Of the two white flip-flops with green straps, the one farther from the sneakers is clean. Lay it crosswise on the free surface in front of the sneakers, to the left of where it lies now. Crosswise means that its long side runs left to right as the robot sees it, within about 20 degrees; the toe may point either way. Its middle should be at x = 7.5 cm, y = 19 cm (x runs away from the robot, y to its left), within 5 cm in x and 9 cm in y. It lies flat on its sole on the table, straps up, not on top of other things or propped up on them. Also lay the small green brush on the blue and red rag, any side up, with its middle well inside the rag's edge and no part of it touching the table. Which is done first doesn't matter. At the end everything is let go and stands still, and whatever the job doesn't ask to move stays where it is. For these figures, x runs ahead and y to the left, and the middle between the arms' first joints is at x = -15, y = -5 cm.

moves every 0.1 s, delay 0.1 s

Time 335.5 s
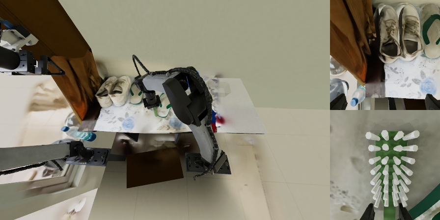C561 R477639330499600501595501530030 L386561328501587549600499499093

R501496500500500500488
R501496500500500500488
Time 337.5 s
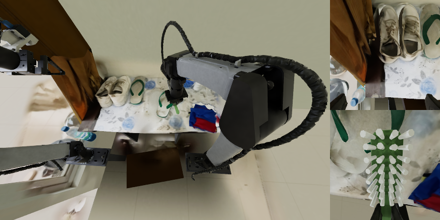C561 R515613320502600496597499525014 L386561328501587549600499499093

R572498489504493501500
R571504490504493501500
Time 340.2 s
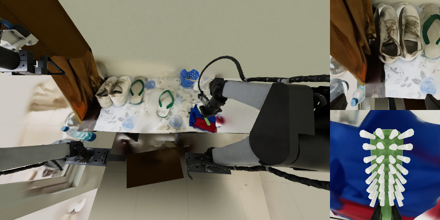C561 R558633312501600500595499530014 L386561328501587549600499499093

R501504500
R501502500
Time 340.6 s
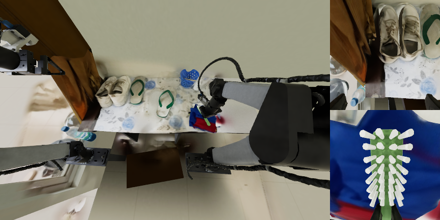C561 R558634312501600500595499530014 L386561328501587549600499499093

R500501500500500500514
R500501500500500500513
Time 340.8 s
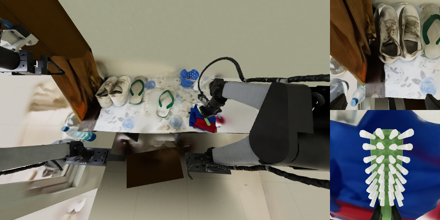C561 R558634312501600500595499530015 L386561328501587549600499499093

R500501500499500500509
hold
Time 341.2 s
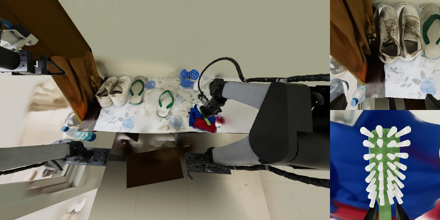C561 R559634312501600500595499530025 L386561328501587549600499499093

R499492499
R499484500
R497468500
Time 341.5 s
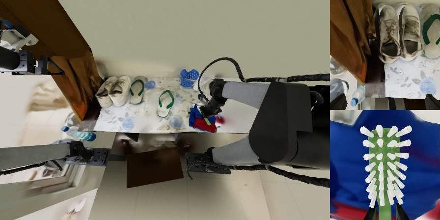C561 R559634311501600499595499530025 L386561328501587549600499499093

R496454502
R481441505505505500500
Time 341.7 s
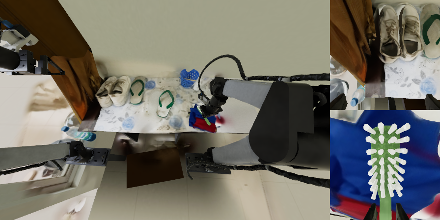C561 R559631312501600498595499530025 L386561328501587549600499499093

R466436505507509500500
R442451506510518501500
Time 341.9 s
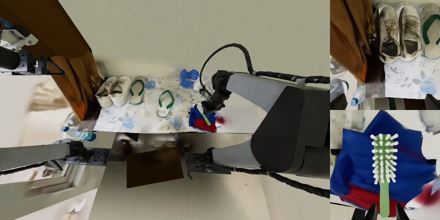C561 R556622314502600502595498530025 L386561328501587549600499499093

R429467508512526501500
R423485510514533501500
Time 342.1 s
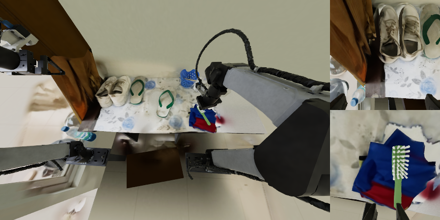C561 R546614316501600508596496526025 L386561328501587549600499499093

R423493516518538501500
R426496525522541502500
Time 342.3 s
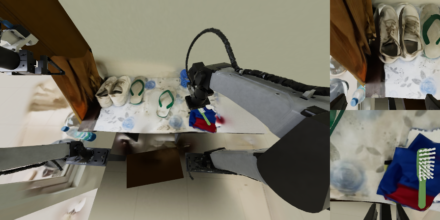C561 R533613315503599511598495517025 L386561328501587549600499499093

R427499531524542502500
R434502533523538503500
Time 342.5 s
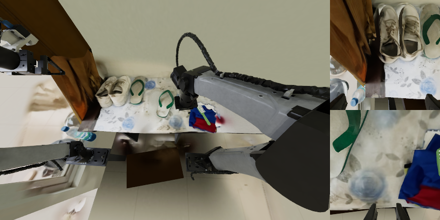C561 R520615316506598518600493503025 L386561328501587549600499499093

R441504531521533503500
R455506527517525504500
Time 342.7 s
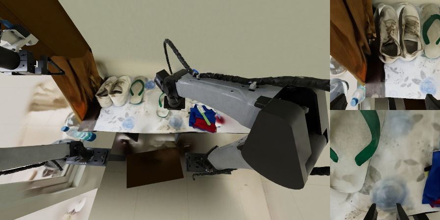C561 R509617319510597524599493488025 L386561328501587549600499499093

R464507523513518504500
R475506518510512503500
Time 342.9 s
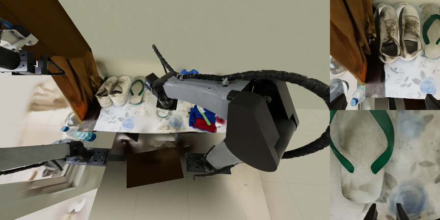C561 R502620321512595528597494478025 L386561328501587549600499499093

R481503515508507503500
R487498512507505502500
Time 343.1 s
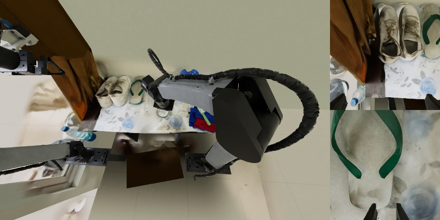C561 R499623323513595529596495473025 L386561328501587549600499499093

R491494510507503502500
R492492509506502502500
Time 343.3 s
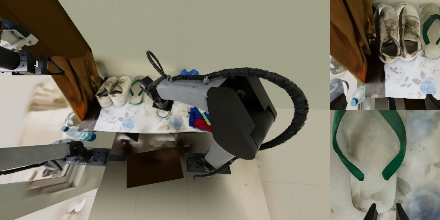C561 R498624323513594530596496471025 L386561328501587549600499499093

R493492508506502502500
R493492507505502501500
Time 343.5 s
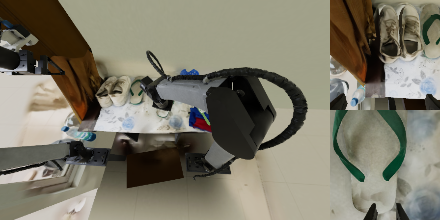C561 R498624324514594530596496471025 L386561328501587549600499499093

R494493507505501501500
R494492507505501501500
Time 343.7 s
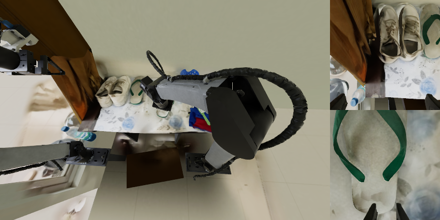C561 R498624324513594531595496470025 L386561328501587549600499499093

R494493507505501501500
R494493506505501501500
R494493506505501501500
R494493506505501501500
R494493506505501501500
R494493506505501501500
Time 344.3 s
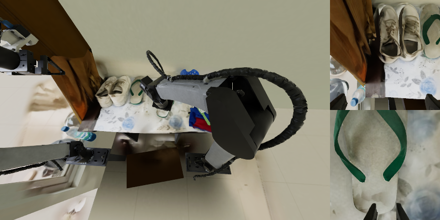C561 R498623324513594531595496470025 L386561328501587549600499499093

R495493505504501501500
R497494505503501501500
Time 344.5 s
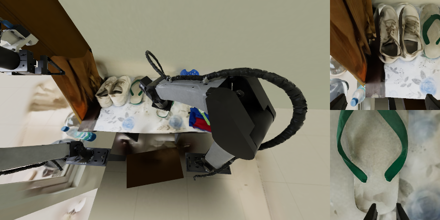C561 R497623324513594532595497470025 L386561328501587549600499499093

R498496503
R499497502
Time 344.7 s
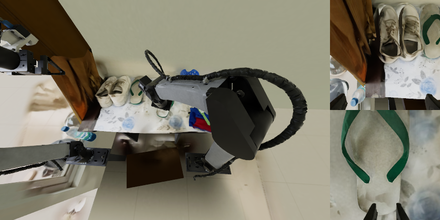C561 R497622325513593534595497470025 L386561328501587549600499499093

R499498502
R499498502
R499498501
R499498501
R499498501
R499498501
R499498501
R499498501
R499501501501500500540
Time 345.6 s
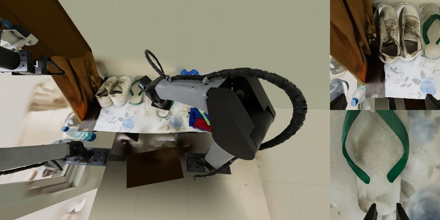C561 R497622325513593534595498469025 L386561328501587549600499499093

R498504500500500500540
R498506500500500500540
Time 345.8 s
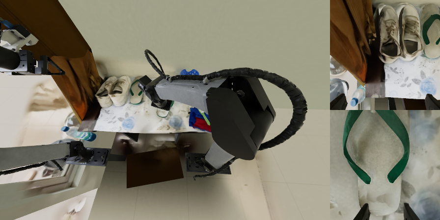C561 R496622325513593534595498469053 L386561328501587549600499499093

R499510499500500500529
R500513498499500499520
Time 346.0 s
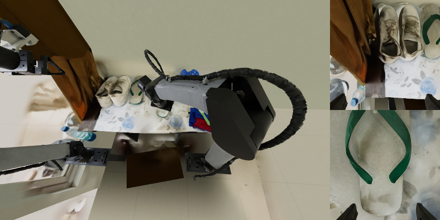C561 R496622326512593535595499469080 L386561328501587549600499499093

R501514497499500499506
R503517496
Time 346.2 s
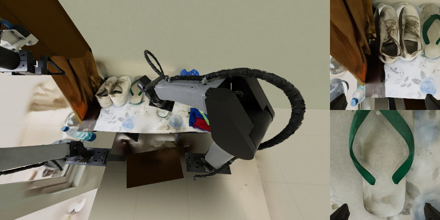C561 R495622326511593536595500469092 L386561328501587549600499499093

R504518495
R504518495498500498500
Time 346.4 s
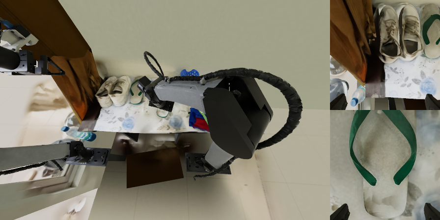C561 R494623326511592536595501469092 L386561328501587549600499499093

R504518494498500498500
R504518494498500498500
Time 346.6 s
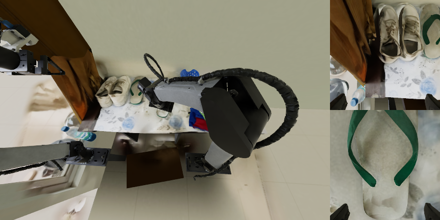C561 R494625326511592536595501469092 L386561328501587549600499499093

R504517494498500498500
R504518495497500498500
